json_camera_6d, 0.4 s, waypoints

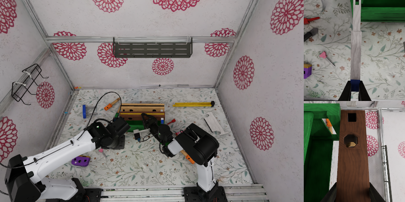R -49 96 878, -64 -59 50, -1 -64 -77, 44. L -176 215 768, 0 35 94, 100 2 0, 13. Camera 881, -1 -64 -77
{"right": {"position": [-0.049, 0.096, 0.878], "rotation": [-0.770, 0.494, -0.404, -0.010, -0.642, -0.766], "gripper": 0.044}, "left": {"position": [-0.176, 0.215, 0.768], "rotation": [0.017, -0.935, 0.353, 1.000, 0.016, -0.005], "gripper": 0.013}}

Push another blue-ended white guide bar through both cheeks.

{"right": {"position": [-0.049, 0.096, 0.878], "rotation": [-0.770, 0.495, -0.403, -0.010, -0.641, -0.767], "gripper": 0.039}, "left": {"position": [-0.173, 0.206, 0.776], "rotation": [0.016, -0.939, 0.342, 1.000, 0.015, -0.006], "gripper": 0.000}}
